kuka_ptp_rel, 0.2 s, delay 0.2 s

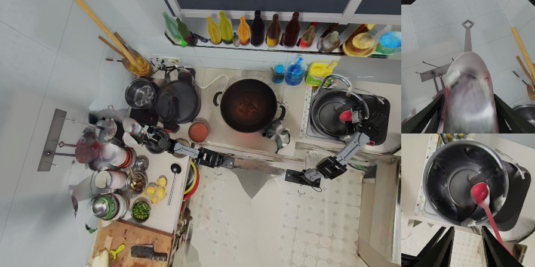R joints -33 103 98 -69 -15 -47, 356 -454 184, 36 8 -93, 27 -96 3, 48. L joints 84 82 62 51 9 19, 72 712 474, 24 82 51, 94 -6 -34, 81. Camera -16 -7 1622, 11 28 -95, 21 -95 -25

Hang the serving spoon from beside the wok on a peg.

R: PTP_REL {A1 -4.29, A2 3.26, A3 2.25, A4 0.39, A5 1.18, A6 -9.67}
R: GRIP(45.2)
L: PTP_REL {A1 3.17, A2 7.73, A3 6.85, A4 1.56, A5 -2.78, A6 -4.36}
L: GRIP(50.3)
